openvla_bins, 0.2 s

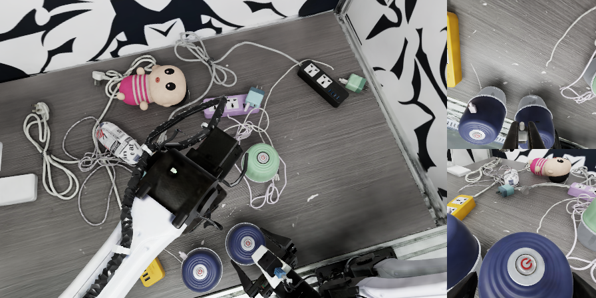R 59 219 645, -67 -52 53, 70 -68 21, 89. L -52 117 584, -1 31 95, 72 -65 23, 10. Camera 772, 1 -31 -95

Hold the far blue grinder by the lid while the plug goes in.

128 128 127 130 127 128 255 128 128 128 128 128 128 0
